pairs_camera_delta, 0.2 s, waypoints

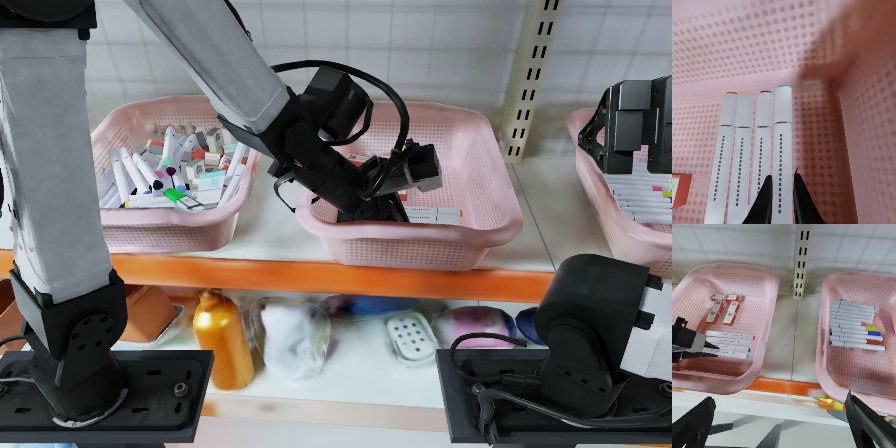R 261 -74 392, -1 -11 99, 100 -1 1, 92. L 89 4 623, 74 48 47, -10 77 -63, 13. Camera 425, -2 -78 -62

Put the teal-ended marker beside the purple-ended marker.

R: position x=+0 y=+0 z=+0 rotation rx=+0.0 ry=+0.0 rz=+0.1 grip=+1 | L: position x=+0 y=-1 z=+4 rotation rx=+0.0 ry=-0.4 rz=-0.2 grip=-13
